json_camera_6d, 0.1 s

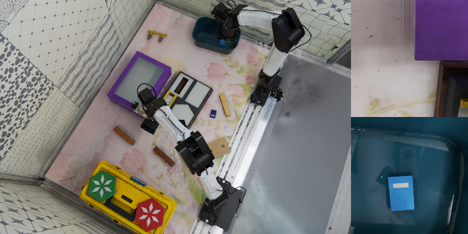R 257 -404 1304, 6 6 100, 98 20 -7, 39. L -103 19 1183, -16 24 96, 48 -83 29, 86. Camera 1189, 0 -31 -95
{"right": {"position": [0.257, -0.404, 1.304], "rotation": [0.201, -0.978, 0.049, 0.978, 0.197, -0.068], "gripper": 0.039}, "left": {"position": [-0.103, 0.019, 1.183], "rotation": [-0.860, -0.510, -0.019, 0.484, -0.827, 0.288], "gripper": 0.086}}

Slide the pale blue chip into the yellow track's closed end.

{"right": {"position": [0.257, -0.404, 1.304], "rotation": [0.201, -0.978, 0.048, 0.978, 0.198, -0.067], "gripper": 0.040}, "left": {"position": [-0.098, 0.017, 1.185], "rotation": [-0.859, -0.511, -0.011, 0.489, -0.829, 0.273], "gripper": 0.088}}
